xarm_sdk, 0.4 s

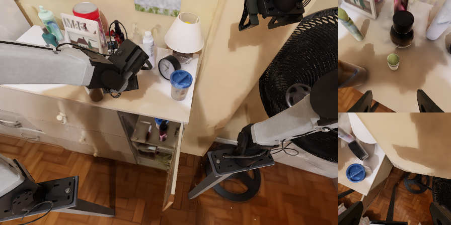R 275 -350 659, 44 1 -90, 2 -100 0, 92. L 315 52 458, 70 3 -71, 4 -100 0, 65. Camera -122 -2 899, 53 -17 -83, -20 -98 7
right.set_servo_cartesian([275.0, -350.1, 658.6, 180.0, -26.3, 1.4])
right.set_gripper_position(850)
left.set_servo_cartesian([314.8, 52.4, 457.8, -179.7, -44.8, 2.2])
left.set_gripper_position(597)

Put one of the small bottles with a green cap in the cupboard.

right.set_servo_cartesian([275.1, -350.0, 658.9, 180.0, -26.3, 1.4])
left.set_servo_cartesian([364.7, 57.5, 398.6, -178.5, -44.6, 1.2])
left.set_gripper_position(594)
